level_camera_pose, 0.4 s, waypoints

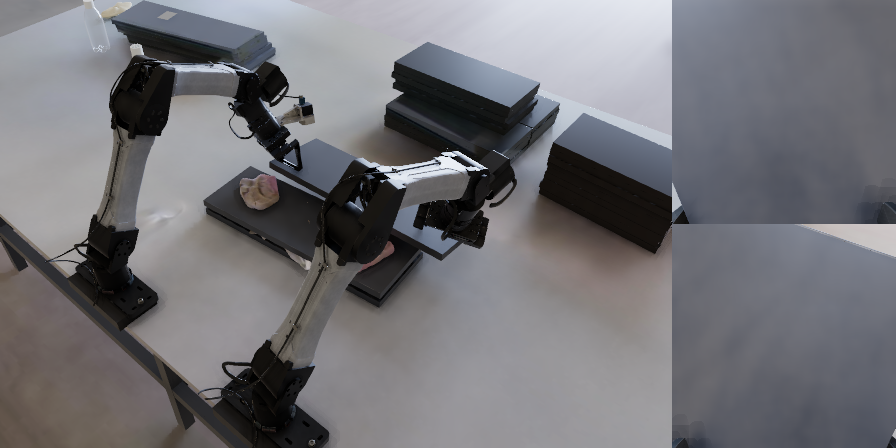R 222 829 883, -6 88 47, 94 20 -26, 93. L -111 838 1147, 47 88 0, 43 -23 -87, 93. Camera 937, 0 67 74, 100 0 0
R555707471494588547594520474093 L472709537547588500543477413093

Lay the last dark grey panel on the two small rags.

R542702474486582555595526485092 L471701526556583495529474408092
